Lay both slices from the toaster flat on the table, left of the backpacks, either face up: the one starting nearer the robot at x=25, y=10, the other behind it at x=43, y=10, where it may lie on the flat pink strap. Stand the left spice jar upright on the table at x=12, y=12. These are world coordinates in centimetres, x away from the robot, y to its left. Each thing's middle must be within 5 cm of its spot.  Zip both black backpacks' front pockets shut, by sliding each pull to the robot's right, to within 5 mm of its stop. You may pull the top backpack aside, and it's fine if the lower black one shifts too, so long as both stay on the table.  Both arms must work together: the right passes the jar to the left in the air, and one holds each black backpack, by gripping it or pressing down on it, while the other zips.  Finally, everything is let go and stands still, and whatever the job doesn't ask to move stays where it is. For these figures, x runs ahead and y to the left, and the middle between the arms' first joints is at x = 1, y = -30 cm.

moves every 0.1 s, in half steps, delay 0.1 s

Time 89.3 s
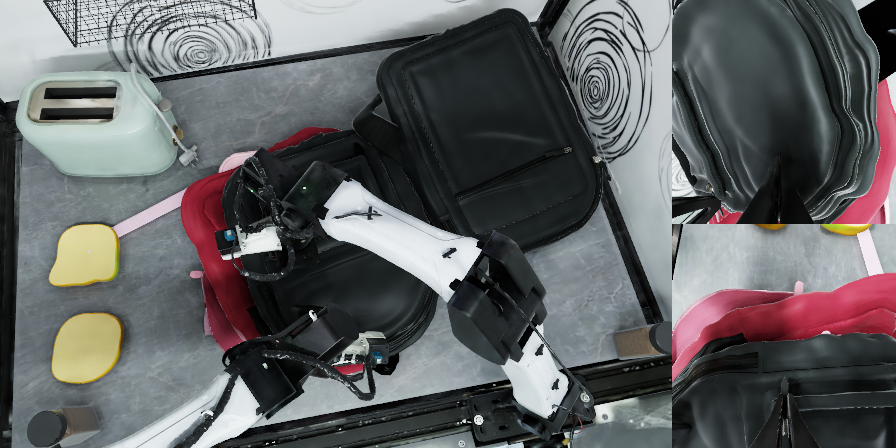C571 R475701307464593488474502597007 L497706281528586543494547412000

R529486508490498528494 L476530485491498511500
R536490511494498519494 L476530485491498511500
R544490515497498512494 L476530485491498511500
R550492515499498506494 L476530485491498511500
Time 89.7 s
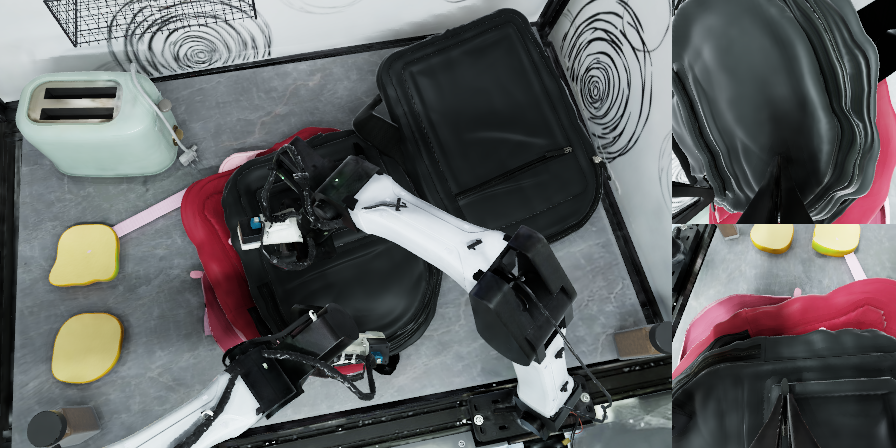C571 R479700308452586483473505596007 L497706281528586543494547412000

R556494518 L476530485491500511500
R559494519 L476530485491500511500
R562494518 L476530485491500511500
R564494519 L475530487493498512500
